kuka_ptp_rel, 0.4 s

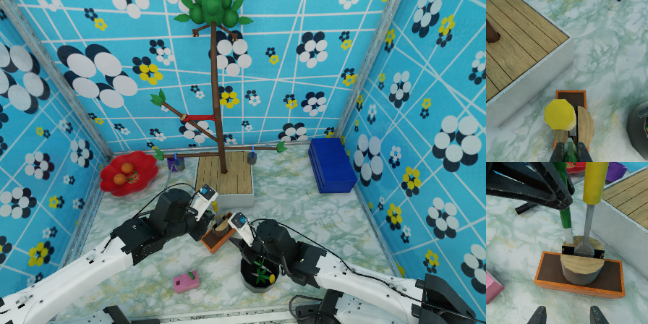R joints 51 61 30 2 0 0, 216 -37 164, 54 68 -49, 78 -63 0, 33. L joints -44 73 56 -24 2 2, 268 39 205, 51 -55 -66, -73 -68 0, 9. Camera -65 -43 839, 65 -4 -76, -7 -100 -1

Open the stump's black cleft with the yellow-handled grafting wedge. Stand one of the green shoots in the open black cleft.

R: PTP_REL {A1 -0.01, A2 -0.06, A3 -0.04, A4 0.18, A5 -0.02, A6 -0.06}
R: GRIP(34.2)
L: PTP_REL {A1 -0.39, A2 0.75, A3 -0.58, A4 0.67, A5 -0.51, A6 -0.03}
L: GRIP(0.0)
